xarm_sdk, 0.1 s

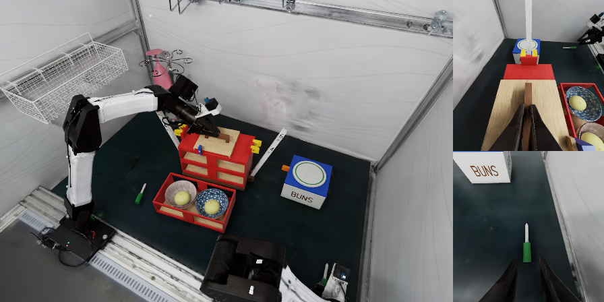R 153 -466 60, 77 -1 -64, 1 -100 3, 36. L 434 25 211, 14 -84 -53, -99 -16 -1, 12. Camera -134 -299 817, 61 30 -73, 44 -90 0
right.set_servo_cartesian([153.2, -466.2, 60.2, 177.4, -50.1, 2.5])
right.set_gripper_position(328)
left.set_servo_cartesian([433.7, 25.1, 210.5, -179.0, -58.2, -81.6])
left.set_gripper_position(109)

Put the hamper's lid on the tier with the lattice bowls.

right.set_servo_cartesian([153.3, -466.3, 60.3, 177.4, -50.2, 2.5])
right.set_gripper_position(334)
left.set_servo_cartesian([431.6, 25.1, 204.5, -179.5, -58.5, -81.2])
left.set_gripper_position(0)
